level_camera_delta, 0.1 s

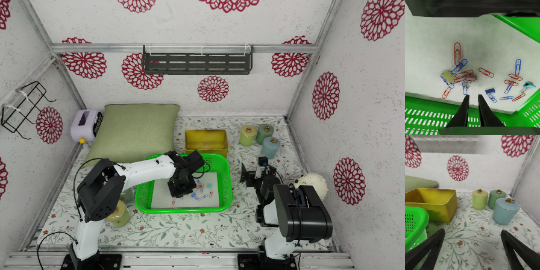R 221 745 496, -8 17 98, 100 0 8, 93. L -72 823 402, 6 100 4, 92 -7 38, 18. Camera 861, 0 75 67, 100 -1 0

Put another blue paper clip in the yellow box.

L492498490498499503501
